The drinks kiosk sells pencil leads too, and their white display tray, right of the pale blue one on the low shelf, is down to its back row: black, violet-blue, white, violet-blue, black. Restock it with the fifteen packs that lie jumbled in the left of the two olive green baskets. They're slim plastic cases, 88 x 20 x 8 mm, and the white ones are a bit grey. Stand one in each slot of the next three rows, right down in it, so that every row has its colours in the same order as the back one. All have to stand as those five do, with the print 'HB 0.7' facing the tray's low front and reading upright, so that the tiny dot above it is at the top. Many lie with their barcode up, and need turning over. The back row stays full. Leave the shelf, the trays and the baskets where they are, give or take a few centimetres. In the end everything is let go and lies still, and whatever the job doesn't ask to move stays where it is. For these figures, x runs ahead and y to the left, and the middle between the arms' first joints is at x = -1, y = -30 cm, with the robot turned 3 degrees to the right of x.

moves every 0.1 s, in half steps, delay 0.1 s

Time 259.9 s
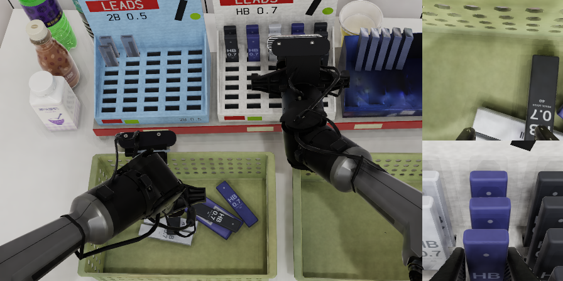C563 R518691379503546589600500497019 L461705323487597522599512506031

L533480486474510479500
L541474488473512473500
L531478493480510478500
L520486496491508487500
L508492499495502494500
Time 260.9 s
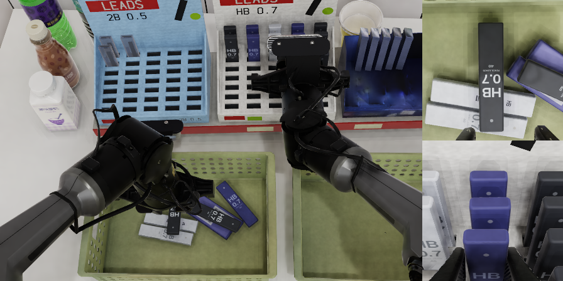C563 R517691379503546589600500497019 L467701320502600505600498498031

hold
hold
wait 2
L495524490504502502500
L492542483505504506500
L490548481507504505500
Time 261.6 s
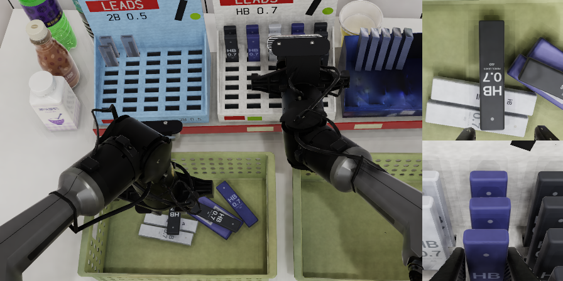C563 R517691379503546589600500497019 L466703319502600504600498498031

L495542488508502503500
L497536494508502501500
L498530498506500501500
L500526500
L500524500
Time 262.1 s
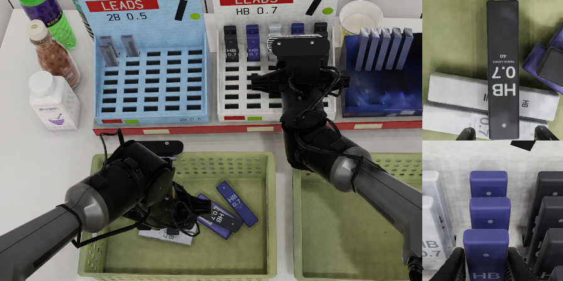C563 R517691379503546589600500497019 L465710317500600506600500497031

L500524500
L500522500
L500522500
L500518498
L500516498
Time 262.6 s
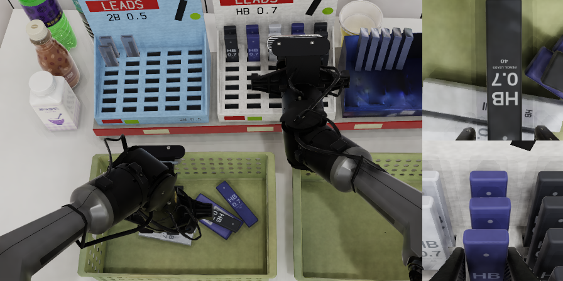C563 R517691379503546589600500497019 L465714317500600506600501497031

L500512500
L500510500
L500508498
L500506498
L500506498
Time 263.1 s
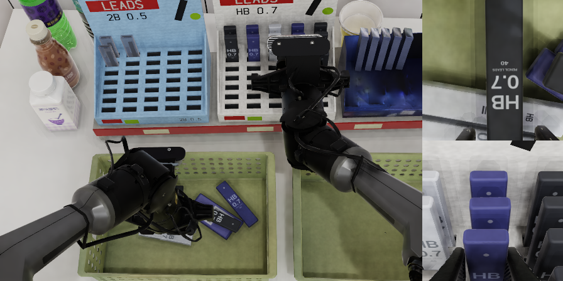C563 R517691379503546589600500497019 L465715317500600506600501497031

L500506498
L500504500
hold
hold
hold
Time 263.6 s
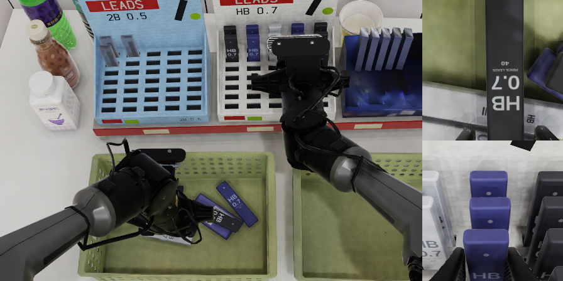C563 R517691379503546589600500497019 L465715317499600507600501497031

hold
L500500500500502500481
L500500500500502500481
L500500500500500500490
L500500500500500500493
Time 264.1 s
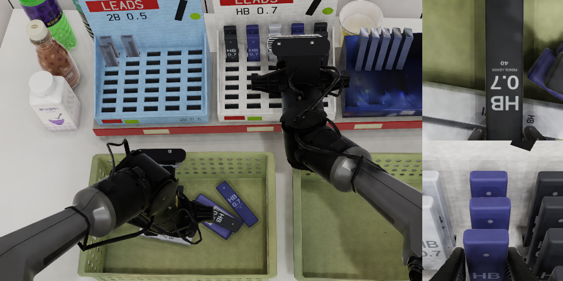C563 R517691379503546589600500497019 L465715317499600507600501497019

L500500500500500500493
L500500500500500500493
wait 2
L500488500
L500474500
L491456493508500501490
L483440490518498500490
L478462486524496499504
L474492483522494500500
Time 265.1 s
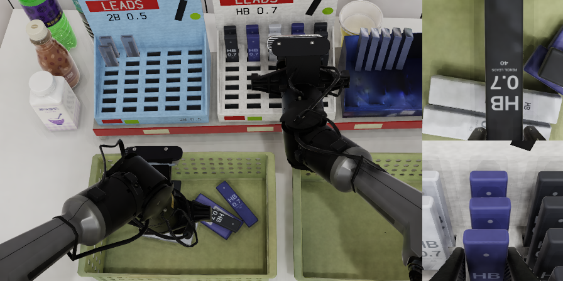C563 R517691379503546589600500497019 L464710316500599513600501496019

L478508486516494500490
L492510497512496497490
L500510504508498497504
L502510504
L502506504504498498490
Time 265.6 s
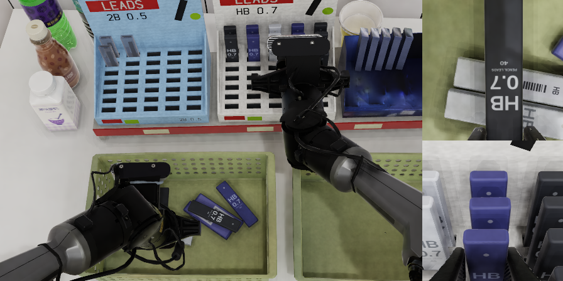C563 R517691379503546589600500497019 L460712313498598521600502498019

L502508502
L502512502500498498504
L500512502
L500512500500500500490
L500506502
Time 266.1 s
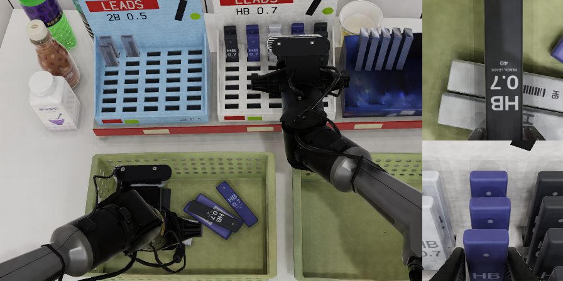C563 R517691379503546589600500497019 L461714314499598522600501498019

L498502502500498500504
hold
L500500502500498500490
L500500502500498500514
L500500502500498500513
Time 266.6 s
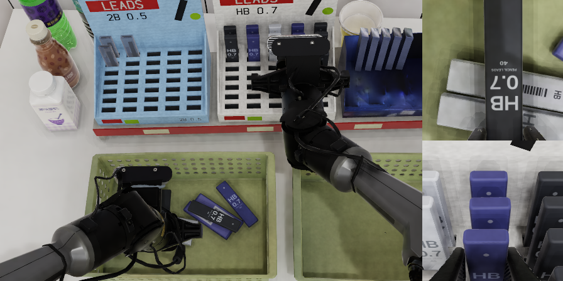C563 R517691379503546589600500497019 L461714313499598522600502498021

L500498502500498500508
hold
hold
hold
L500484502
L500470502
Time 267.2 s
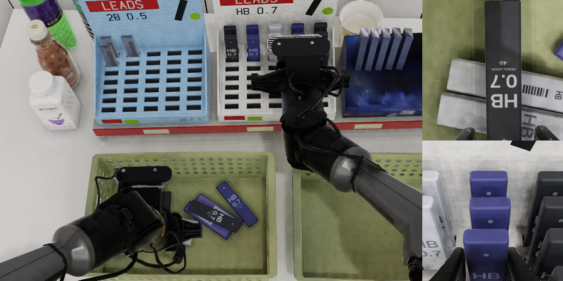C563 R517691379503546589600500497019 L461714314499598522600501498031

L499452510490500501500
L497438514480498500500
L504438518468500497500
L505448514461504494500
L504470504469504495500
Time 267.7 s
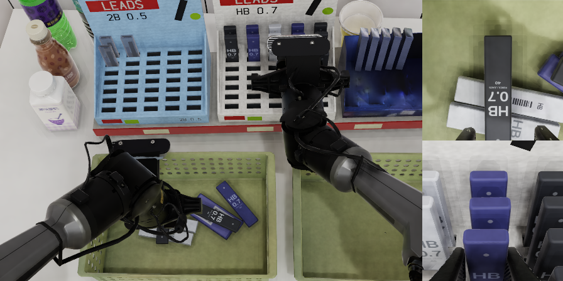C563 R517691379503546589600500497019 L462704319500599514600500500031

L503486494482504498500
L501498490490502499500
L501500492
L501498494
L503498494
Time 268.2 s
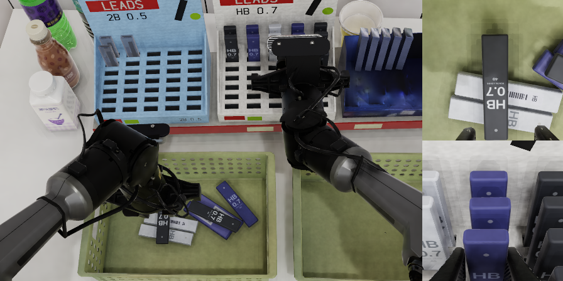C563 R517691379503546589600500497019 L462702319501600504600499499031

L502498496
hold
hold
hold
hold
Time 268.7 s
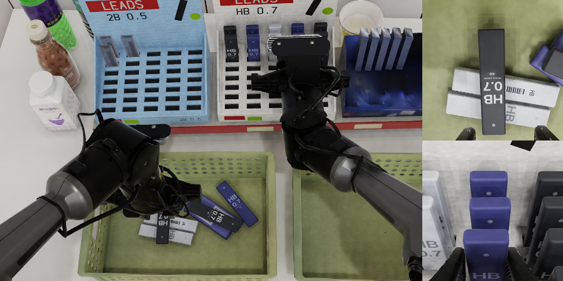C563 R517691379503546589600500497019 L462702318501600502600499498031

L499516524
L497532547496500498500
L498540561
L501528544
L502526536500500496500
L501528532
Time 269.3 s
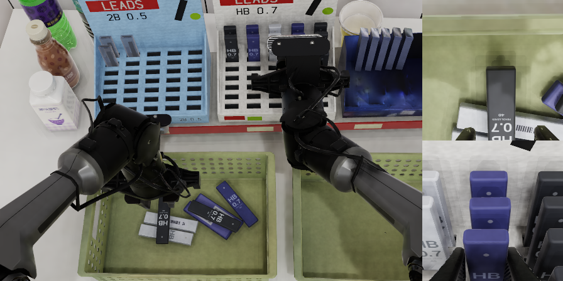C563 R517691379503546589600500497019 L461707325501600498600499498031

L501530532
L501520524
L502518518
L503518512
L503520510
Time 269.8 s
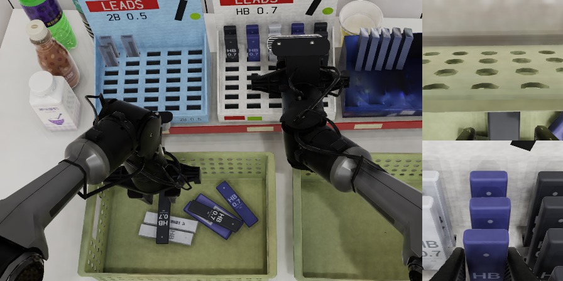C563 R517691379503546589600500497019 L461712329502600496600498498031

L501518508
L500520502
L498522500
L500518500
L498516500
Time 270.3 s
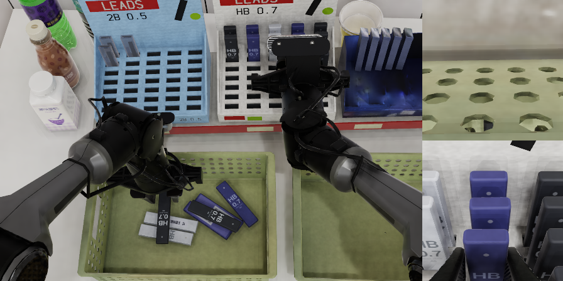C563 R517691379503546589600500497019 L461715330502600498600498498031

L498514500
L498512498
L500510498
L500508498
L500506500
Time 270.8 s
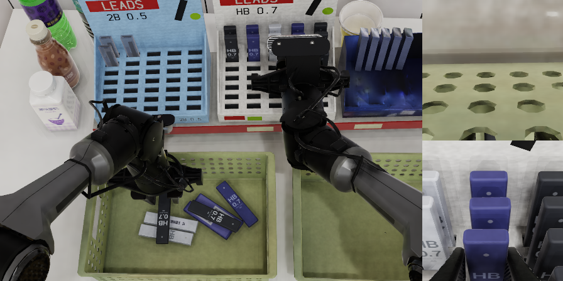C563 R517691379503546589600500497019 L461716330502600498600498498031

L500506498
L500506498
L500506500
hold
hold
hold
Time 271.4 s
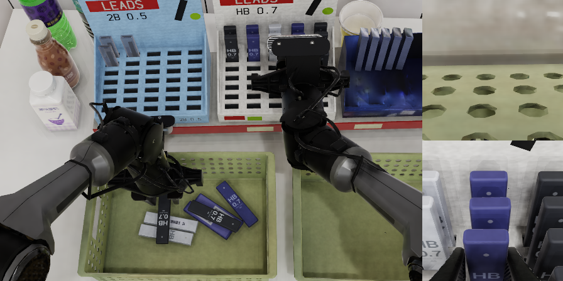C563 R517691379503546589600500497019 L461717330502600498600498498031

hold
R500500500500500498514 L500500498498500500481
R500500500498500500506 L500500500498500500481
L500500500500500500491
L498498500500500500493
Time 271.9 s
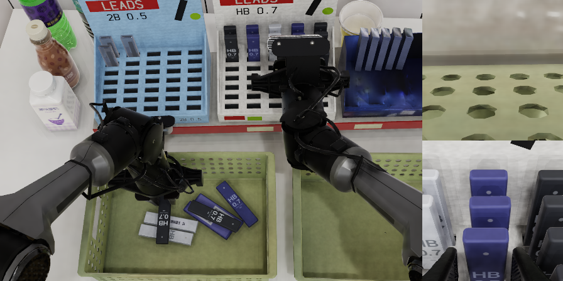C563 R518691379503546589600500497026 L461717330502600498600497498019

L500500500500500500493
R498496502 L500500500500500500493
R498496502
R499490494
R499486486
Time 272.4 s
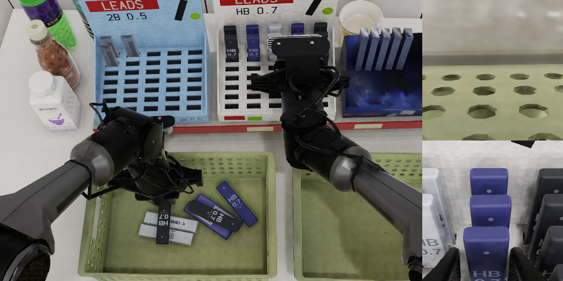C563 R517691379503547588600500497025 L461717330503600498600497498019

R497480476 L500484500
R499472468 L500470500
R496462458 L500442502502500500490
R497458452 L500416504506498497490
R500466460 L500424502508498497504
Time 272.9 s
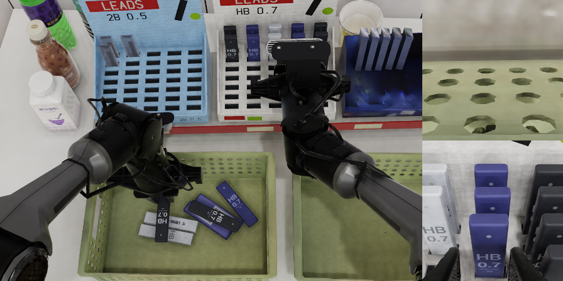C563 R517688375502547588600500497025 L461713330503600498600497498019

R502462458 L496438498515502508500
R503458451502504502500 L491450495520506520490
R500448446503506506500 L488458497527508529490
R498442446503506510500 L486468499532510535504
R499440448501508514500 L488474503534510533500
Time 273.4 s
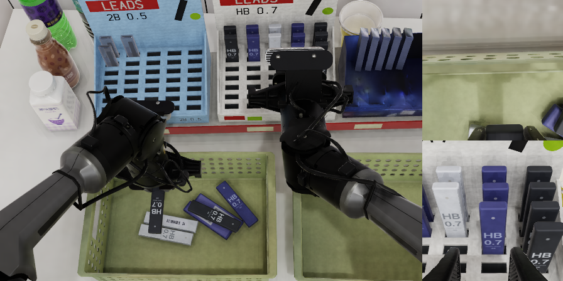C563 R516680366502547588600501497025 L461703330494599510600507495019

R499440450502508516500 L493476507537510530490
R499442450500508518500 L501470514541512526490
R499442450500508520500 L510466519543514522504
R499444450498508520500 L522462522544518517500
R499446448498508520500 L531458523546520513490
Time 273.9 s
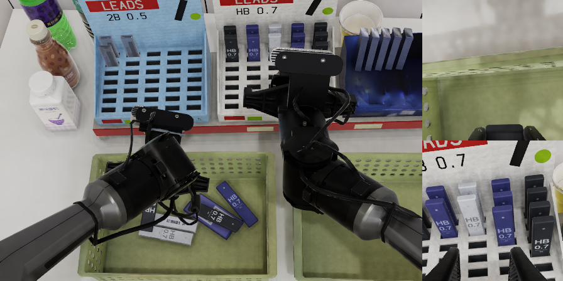C563 R514669357500546589599514493025 L460699331475591534595529490019

R500448446496508521500 L538454520547522509490
R500448446496506521500 L544452519547524505504
R500448444494506523500 L552450515546526499500
R500450444494504523500 L557448510544526497490
R500450442492504521500 L565446505542528494490
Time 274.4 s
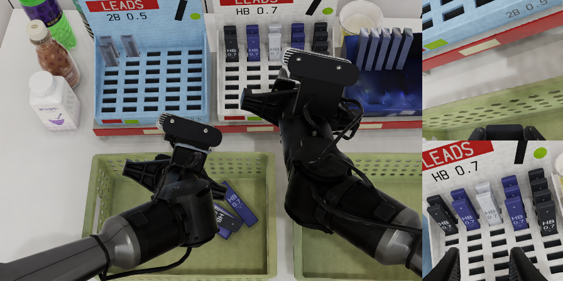C563 R513658348496548587595528488025 L468692334478575562590540484019

R500450440492502521500 L568446499541530492504
R501452438492502521500 L574444492539532490500
R501452438492500521500 L577444486539534488490
R501454438492500521500 L580444479537534484490
R501456438490498521500 L582444473534536482504
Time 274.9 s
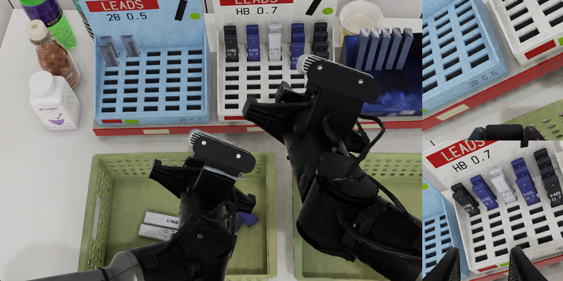C563 R513650336490553584590542485025 L482683332496557582588541475019

R503470455494500515500 L556458480523524488500
R503470453494498515500 L531472489517536532490
R502468447492498517500 L512482497516548577490
R503464437490496519500 L506486497520562611504
R505464433488494521500 L506488497521568622500
